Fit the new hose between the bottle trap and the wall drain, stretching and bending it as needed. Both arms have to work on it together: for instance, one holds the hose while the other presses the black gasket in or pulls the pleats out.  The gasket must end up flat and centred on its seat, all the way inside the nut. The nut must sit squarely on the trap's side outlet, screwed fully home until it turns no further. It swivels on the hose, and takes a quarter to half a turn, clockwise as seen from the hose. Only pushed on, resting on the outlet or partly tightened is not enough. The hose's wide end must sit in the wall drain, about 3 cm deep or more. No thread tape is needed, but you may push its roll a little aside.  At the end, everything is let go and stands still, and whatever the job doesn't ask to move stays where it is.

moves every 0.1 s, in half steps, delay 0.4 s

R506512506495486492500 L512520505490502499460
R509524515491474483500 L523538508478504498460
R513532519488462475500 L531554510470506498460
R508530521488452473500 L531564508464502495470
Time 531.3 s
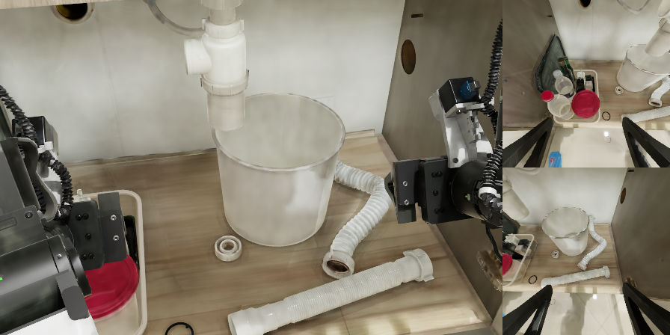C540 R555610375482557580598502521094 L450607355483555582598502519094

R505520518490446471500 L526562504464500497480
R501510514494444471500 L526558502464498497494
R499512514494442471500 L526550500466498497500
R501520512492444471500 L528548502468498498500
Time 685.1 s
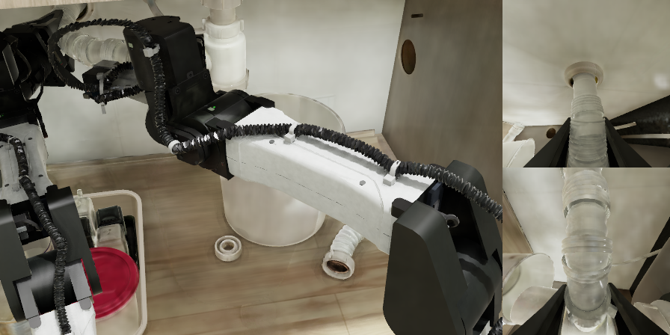C540 R479591416494515599497401515054 L426600458528483594479403489040

hold
hold
L504500498
R502498500510500503490 L504500498
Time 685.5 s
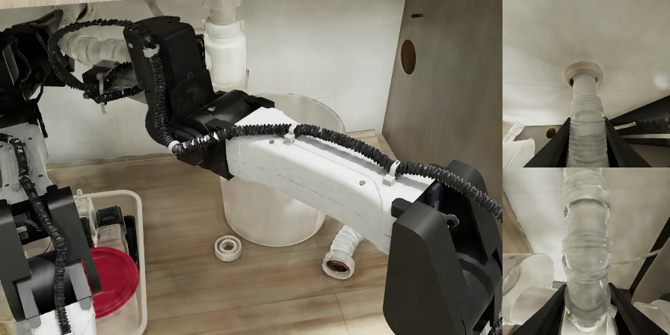C540 R479591416494515599497401515054 L426600458528483594479403489040

R508498501520500503490
R508496501530498504490 L504500498
R508494501532498504490 L504500498
R508494501532498504490
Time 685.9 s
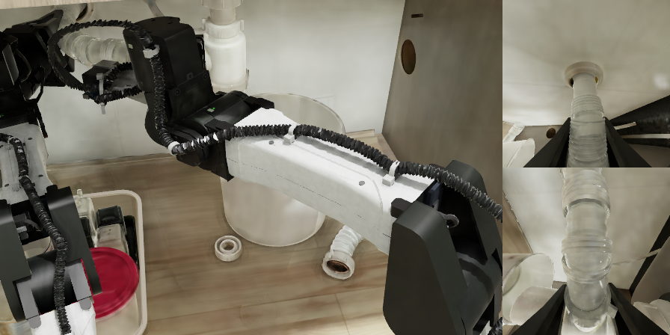C540 R479591416495514599497401514054 L426600458528483594479403489040

R508494501532498502490 L504500498
R508494501534498503490 L504502498
R508494501534500503490 L504502500
R508494501536500503490 L504502500
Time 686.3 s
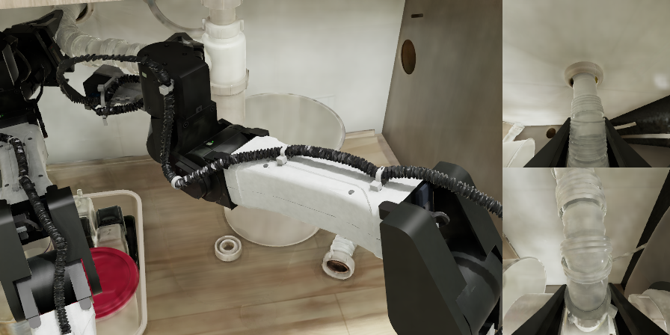C540 R479590416495496600500400496054 L426600458529483594479403489040

R508494501538502503490 L504500500
R508494501542502505490 L504500500
R508492501546502505490 L504502500
R508494501548500504490 L504502500
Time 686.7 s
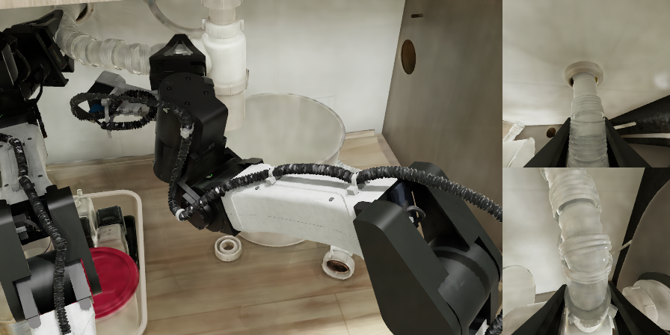C540 R479590416494478597502403478054 L426600458529483594479403489040

R506492498550498504490 L504502500
R504494498534498503490 L504500500
R504494500520500500490 L504502500
R504496502508500499490 L504502500
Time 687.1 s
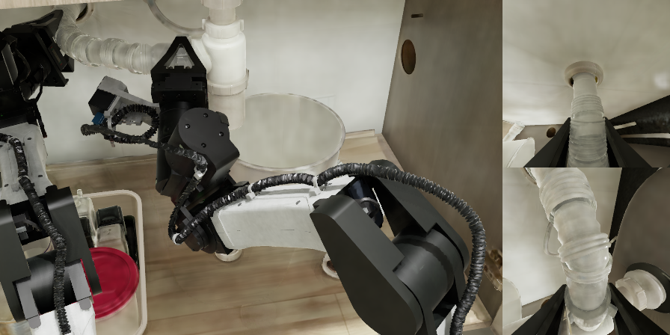C540 R479589416496456590505410456054 L426600458529483594479403489040

R504496502 L504502500
R506496502 L504502500
R506496502 L504500500
R506498502 L504502500
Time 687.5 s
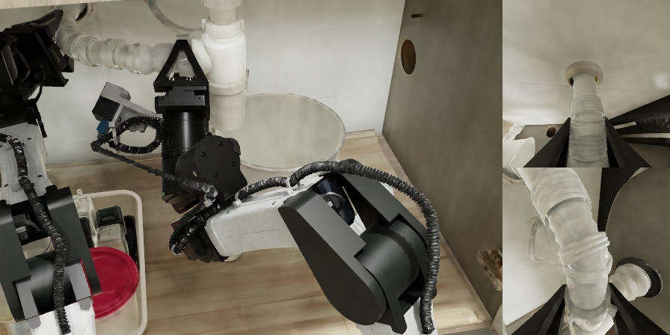C540 R479589416495444583507417445054 L426600458529483594479403489040

R506498502
R506498502
R506498502 L504500500
R506498502
R506498502 L504500500
R506498502
R502498502502502500527
R500498500502500500527
R498498502502502500524
R492500505 L504502500
R491504509483504493500 L504502500
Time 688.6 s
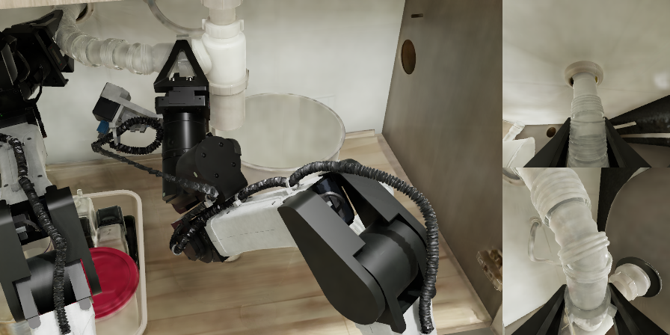C540 R479589415495444583507417444056 L426600458529483594479403489040

R493502512467504489500
R495500514453502486500 L504502500
R501490510449502488500
R510478505448502492500
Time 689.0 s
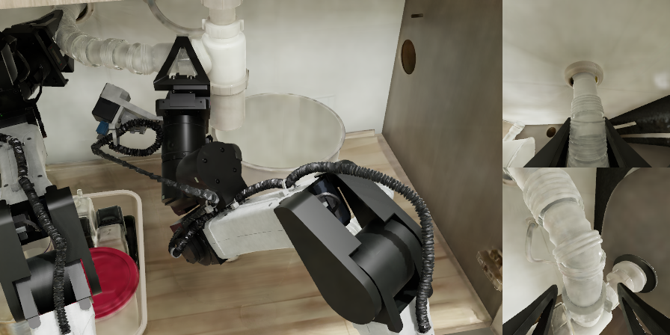C540 R479589414496442581509419443080 L426600458529483594479403489040

R510486507448502492500
R507498509449502490500
R507498509451502490500
R512488503452502492500
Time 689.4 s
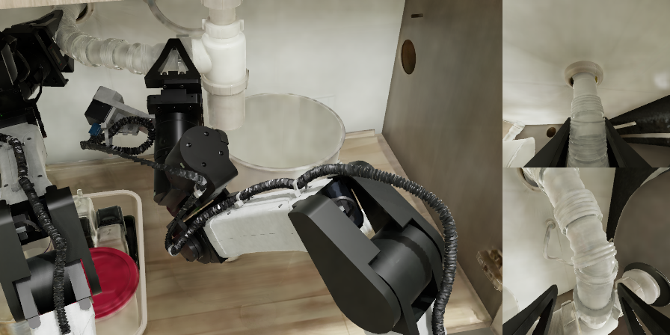C540 R477590415494460591505409460080 L426600458529483594479403489040

R514480499454502495500
R518480495456502495500
R521482494456502495500
R523482490458502493500
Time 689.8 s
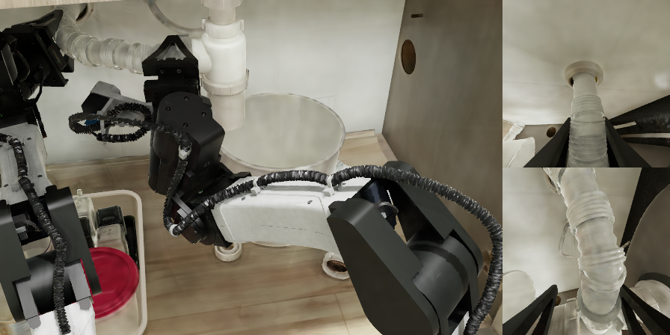C540 R476593416493479598502402479080 L426600458529483594479403489040

R525480486458504495500
R527480484470504496500
R527484486480504497500
R525494488486502495460
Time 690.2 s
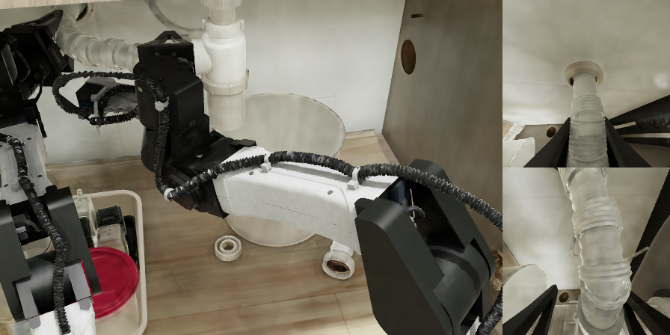C540 R475594418492501600499400501080 L426600458529483594479403489040

R523486488490502497460
R523488488490502495460
R523500488489502491460 L504500500
R523500488489502491460
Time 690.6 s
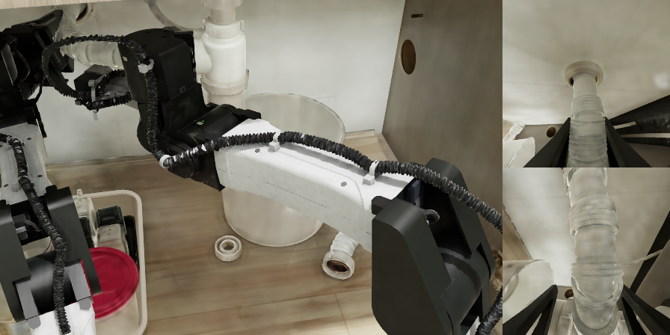C540 R475592418493510599499401510063 L426600458529483594479403489040

R523500488489502491460
R523500488489502491490
R523500488489504491490 L504502500
R523500488489504491490 L504502500
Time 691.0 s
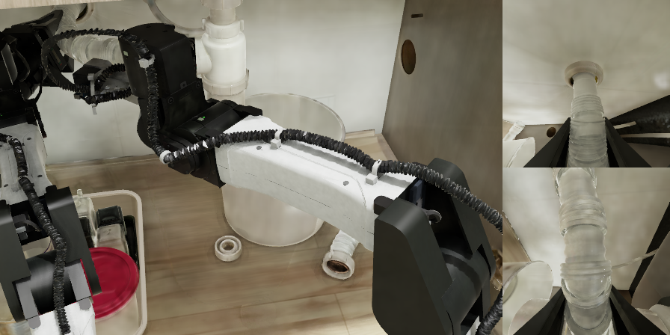C540 R475591418493509599501400510052 L426600458529483594479403489040

R523500488491504491490 L504500500
R527498488500504494490
R531498488510504495490 L504500500
R531498488520504496490
R531496488526506496490 L504502500
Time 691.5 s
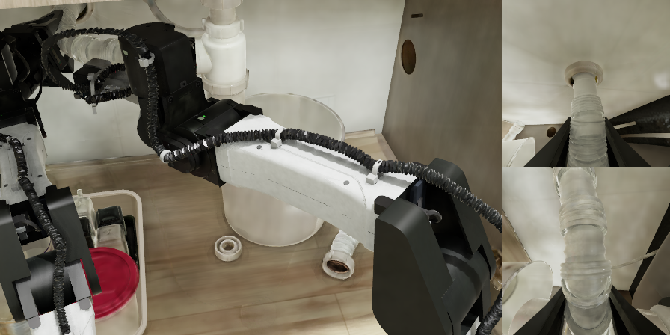C540 R475591418492510599501401510052 L426600458529483594479403489040

R531498490528508496490 L504500500
R531498490530512498490 L504500500
R531498490530512498490 L504500500
R533498490532516500490 L504500500
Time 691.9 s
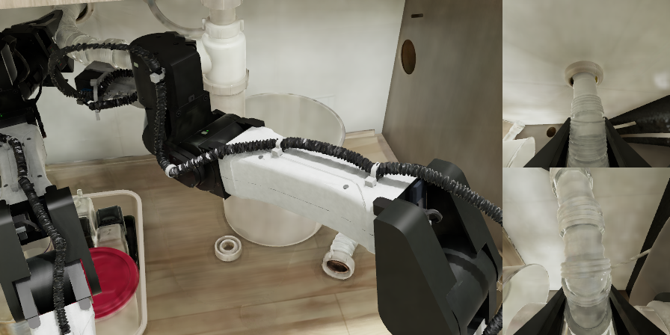C540 R475590418489499599502400499052 L426600458529483594479403489040

R533498490536518503490 L504500500
R533498490538520503490 L504500502
R533498490542520505490 L504500502
R533498490544518507490 L504500502
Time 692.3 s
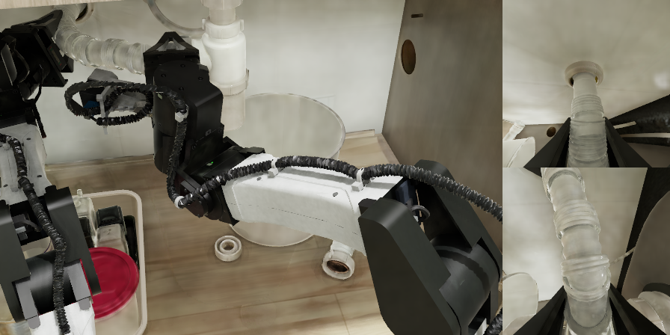C540 R475590417485482597504402482052 L426600458530483594478403489040

R531498488547518510490 L504500502
R531498488549516510490 L504500502
R531500490535514509490 L504500502
R531502490519514509490 L504500502
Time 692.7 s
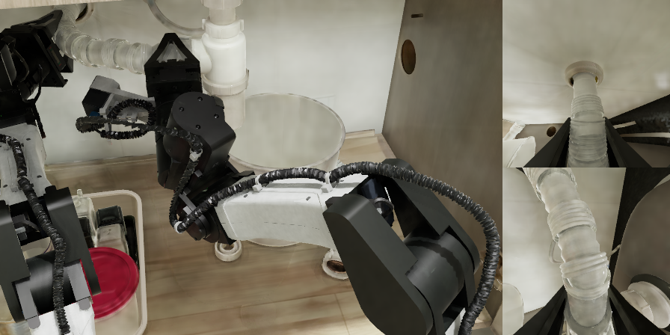C540 R475589417487462592505408462052 L426600458530483594478403489040

R531504492509514509490 L504500502
R531504492505514508490 L504500502
R531504492505514508490 L504500502
R531504492505514508490 L504500502
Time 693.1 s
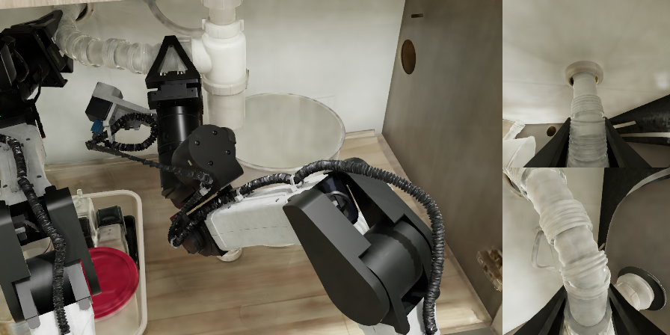C540 R475588417488446583506416446052 L426600458530483594478403489040

R531504492505514508490 L504500502
R531504492505514508490 L504500502
R531504492505514508490 L504500502
R531504492505514508490 L504500502
R531504492505514508490
R531504492505514508490
R531504492505514508490
R518502495504508506529
R510500499502504504529
R502498500502502500525
R490504505498498494500
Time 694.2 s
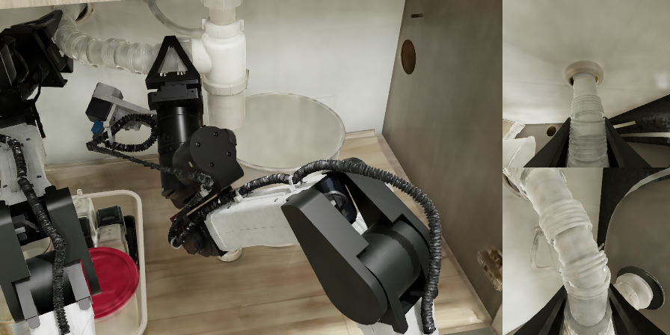C540 R475588417488445583506416446052 L426600458530483594478403489040

R487506507497498492500
R489506507496498494500
R496508506494502496500
R502510504494506496500
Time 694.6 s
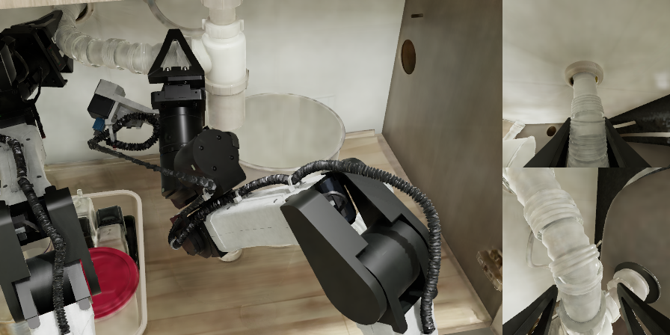C540 R477587416491443582508418444079 L426600458530483594478403489040

R508512503494508498500
R512514503494512500500
R512514503494512498500
R508512505480510495500
R504514506467506489500
R501514508455504487500
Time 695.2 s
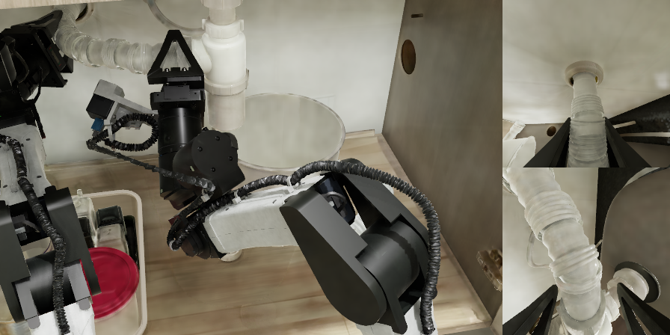C540 R477587415493444582509417444079 L426600458530483594479403489040

R506496504451502488500
R510486503452502492500
R508496503453502490500
R504508506451502488500
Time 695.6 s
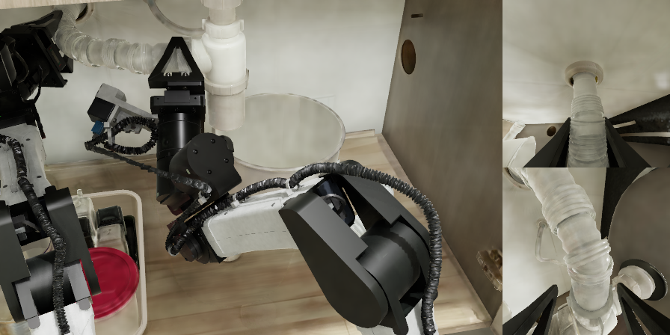C540 R477592416494454588506411454079 L426600458530483594479403489040

R501506508453502488500
R506494502456502493500
R512484499458502495500
R515480493460502495500
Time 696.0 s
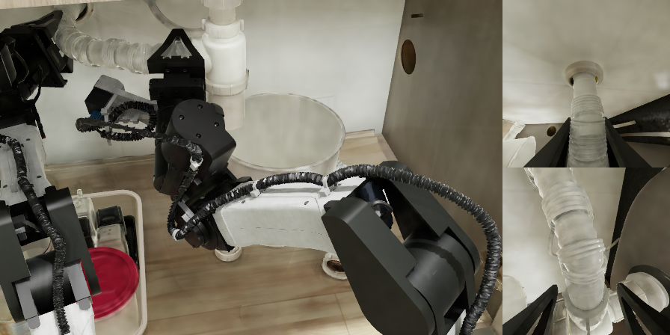C540 R477591416494473596503404473079 L426600458530483594479403489040

R517482491460502495500
R519486489460502495500
R521488488460502495500
R521488488472502496500
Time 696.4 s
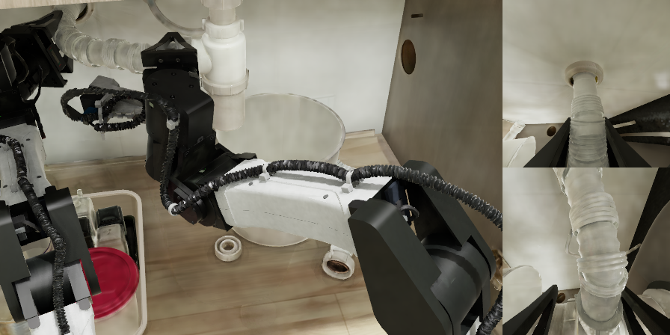C540 R476593418493493600500400493079 L426600458530483594479403489040

R521492488480502495500
R519500489488502495500
R517490491492500495500
R515478493
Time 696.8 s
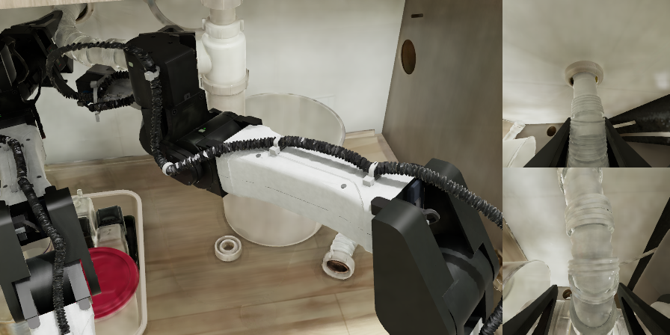C540 R476591417493509599500400509079 L426600458530483594479403489040

R515476493
R515474493
R512476495
R510476495
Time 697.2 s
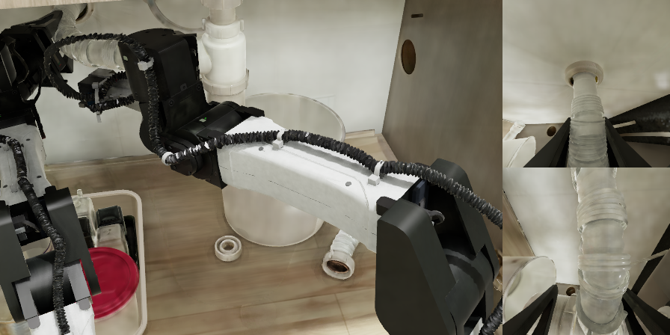C540 R476594417494514599497401514079 L426600458530483594479403489040

R504480496
R500488500
hold
R498502502
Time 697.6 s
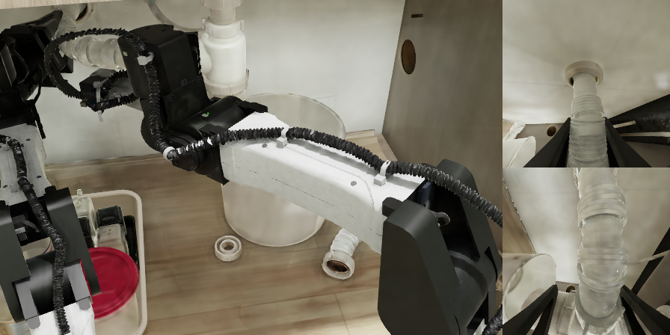C540 R478593416494516599496401515079 L426600458530483594479403489040

R498504502
R498504502
R498504502
R498504502
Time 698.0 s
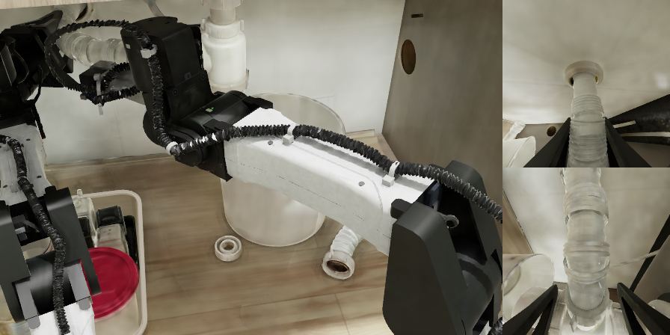C540 R478591415494515599497401514079 L426600458530483594479403489040

R498504502
R498504502
R500504502
hold
R502504502
R506504502
R506504502500500500460
R506504502500502500460
R508504503500502500460
R508502503500502500460
R508502503500502500460
R508502503500502500460
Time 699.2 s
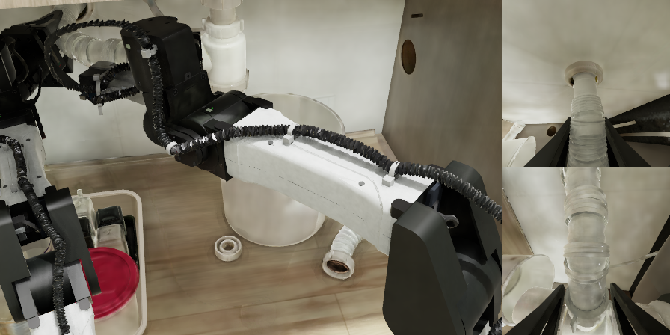C540 R478591415493515599497401515053 L426600458530483594479403489040

R506502502
R506502502
R506502502
R506502502
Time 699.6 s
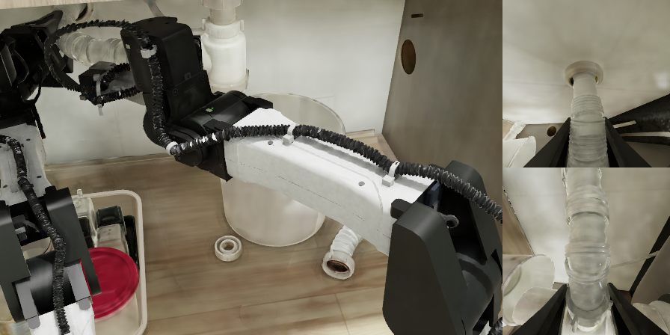C540 R478591415493515599497401515053 L426600458530483594479403489040

R510502503512502501490
R512500503522502504490
R512500503530502504490
R512498503532504502490
R512498503534506503490
R512498503536508503490
R512498503538508505490
R512496503540510505490
